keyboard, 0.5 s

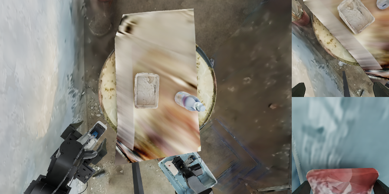R 380 1371 -592, 0 100 -2, 62 -1 -79, 86. L -106 667 -174, 33 86 38, 75 0 -66, 92. Camera 1850, 10 99 -8, 99 -10 0

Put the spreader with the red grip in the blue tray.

R> x41
